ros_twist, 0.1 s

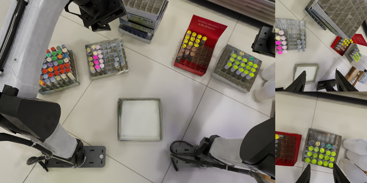R 320 -376 185, 42 -14 -90, -30 -95 1, 36. L 347 60 271, 21 -36 -91, 24 -88 40, 50. Camera 4 1 710, 31 1 -95, 0 -100 -1

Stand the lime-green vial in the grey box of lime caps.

finished: true
